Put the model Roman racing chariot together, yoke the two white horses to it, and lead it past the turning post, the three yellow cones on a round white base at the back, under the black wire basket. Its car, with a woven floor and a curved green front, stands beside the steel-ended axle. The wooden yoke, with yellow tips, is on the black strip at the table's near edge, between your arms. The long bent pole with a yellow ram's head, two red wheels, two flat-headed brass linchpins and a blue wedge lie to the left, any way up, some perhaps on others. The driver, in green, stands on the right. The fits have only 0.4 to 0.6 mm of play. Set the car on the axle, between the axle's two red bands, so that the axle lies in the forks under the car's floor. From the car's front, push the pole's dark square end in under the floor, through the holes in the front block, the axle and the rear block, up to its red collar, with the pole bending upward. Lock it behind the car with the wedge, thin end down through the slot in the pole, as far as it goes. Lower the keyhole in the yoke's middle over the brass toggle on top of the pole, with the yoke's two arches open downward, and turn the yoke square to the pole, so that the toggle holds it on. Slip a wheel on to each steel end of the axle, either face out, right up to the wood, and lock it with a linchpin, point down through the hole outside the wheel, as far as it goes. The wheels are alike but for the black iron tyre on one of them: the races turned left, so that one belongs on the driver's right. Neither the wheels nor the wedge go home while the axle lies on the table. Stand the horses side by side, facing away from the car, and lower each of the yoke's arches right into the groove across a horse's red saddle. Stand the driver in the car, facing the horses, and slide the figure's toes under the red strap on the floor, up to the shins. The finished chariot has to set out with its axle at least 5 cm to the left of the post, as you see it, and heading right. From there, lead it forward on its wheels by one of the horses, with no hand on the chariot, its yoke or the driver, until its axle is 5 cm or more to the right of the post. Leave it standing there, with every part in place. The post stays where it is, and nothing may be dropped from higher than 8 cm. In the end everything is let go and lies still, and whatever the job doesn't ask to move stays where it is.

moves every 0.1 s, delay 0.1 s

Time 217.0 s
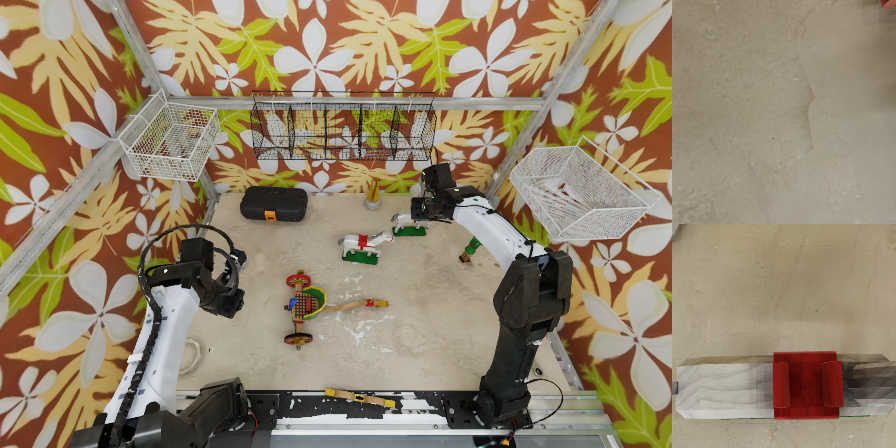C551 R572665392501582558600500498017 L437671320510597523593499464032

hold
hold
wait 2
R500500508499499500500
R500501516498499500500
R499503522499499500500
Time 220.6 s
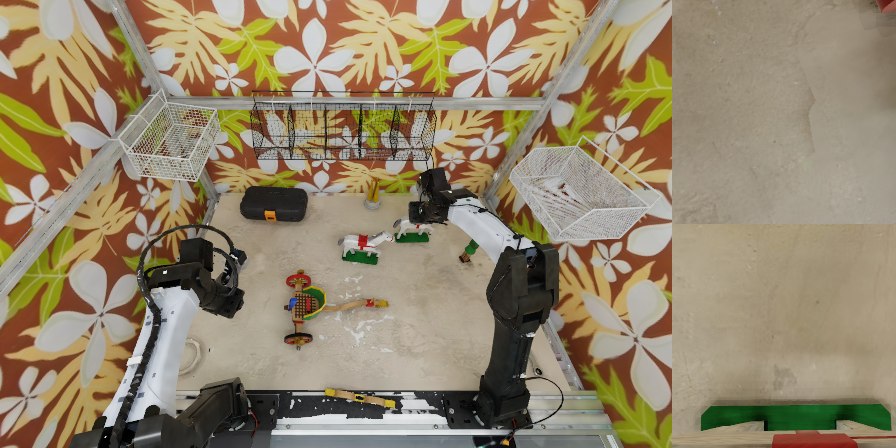C551 R572673391501585553600500499006 L437671320509597524593500463032

R494475441508502501495
R496477444508503501495
R499478444508504501495
R500480444508504501495
R500482443508504501495
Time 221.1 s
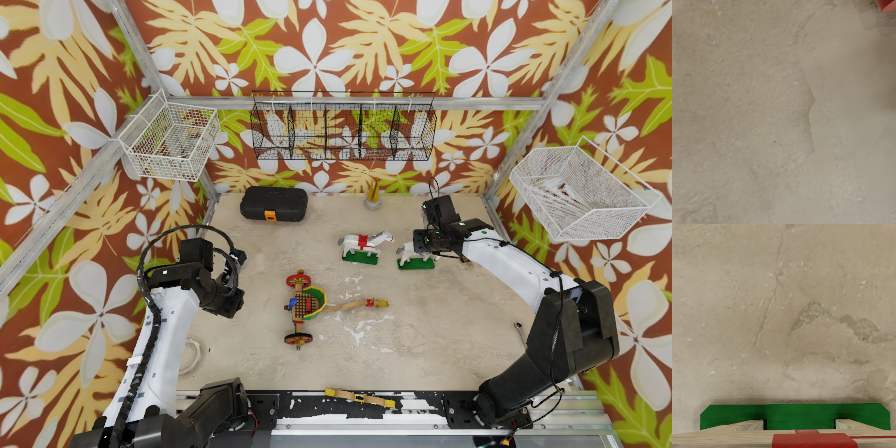C551 R570673364501586551600499500006 L437671320509597524593500463032

R501484442507505501495
R503486442506505500495
R505488441505506500495
R507490440505507499495
R508491442505507499495
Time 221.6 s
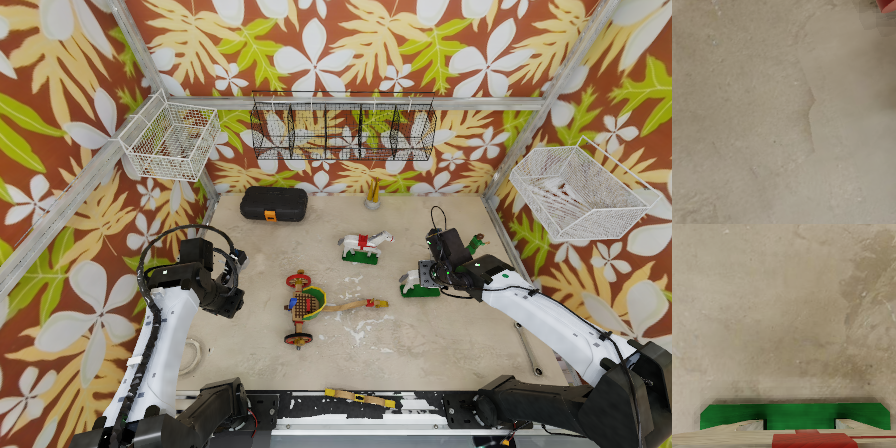C551 R568673339500586552600499500006 L437671320509597524593500463032

R508492444505506499495
R507491461506505500495
R504490475507503501495
R506491490507503500495
R506491496506504500495
